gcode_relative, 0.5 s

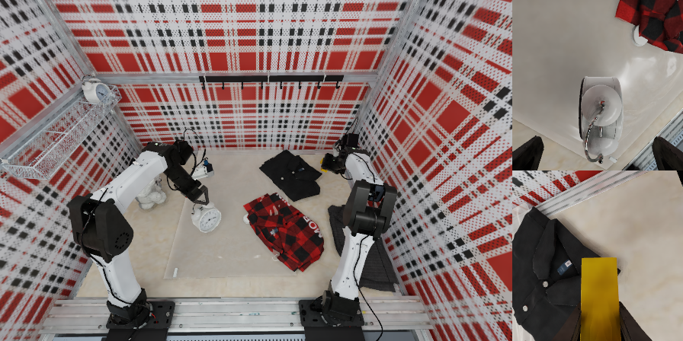R 554 -401 108, 55 14 -82, -21 -93 -30, 29. L 354 152 161, -7 -33 -94, -64 -71 30, 93. Camera -48 -67 793, 65 0 -76, -1 -100 -1

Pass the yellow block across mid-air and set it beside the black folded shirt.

T1 G91 G1 X28.2 Y-45.9 Z-36.7 A-11.8 B-1.4 C-1.6 S0.0
T2 G91 G1 X0.7 Y-0.5 Z-0.4 A-0.1 B0.1 C0.3 S93.2
